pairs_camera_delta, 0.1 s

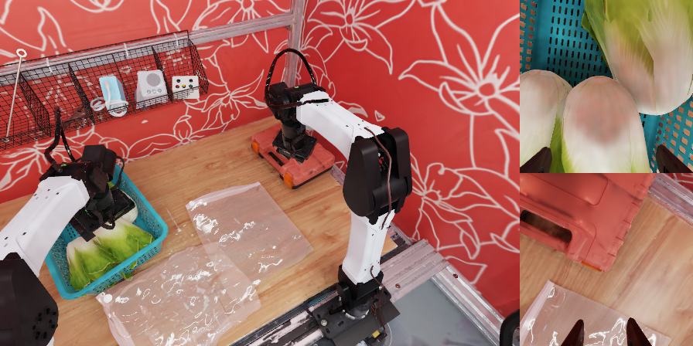R 102 -43 806, 15 45 88, 86 38 -34, 35. L -393 126 724, -30 48 82, 61 -56 55, 84. Camera 742, 1 -67 -75

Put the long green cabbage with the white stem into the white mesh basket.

R: position x=+0 y=+0 z=+0 rotation rx=-0.1 ry=+0.0 rz=+0.0 grip=+1 | L: position x=-7 y=+16 z=+22 rotation rx=+1.3 ry=-0.9 rz=-0.6 grip=+1
